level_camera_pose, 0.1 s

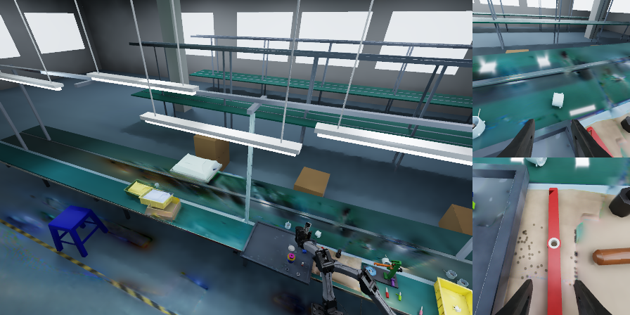R 706 1707 1064, 26 70 66, 93 -1 -36, 49. L 623 1550 1256, 68 23 69, 72 -5 -69, 42. Camera 1754, 0 54 84, 100 0 0
R677927516526570566593499464049 L656887564568523569572495431042

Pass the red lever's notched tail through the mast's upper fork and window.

R677928517527570566593498464050
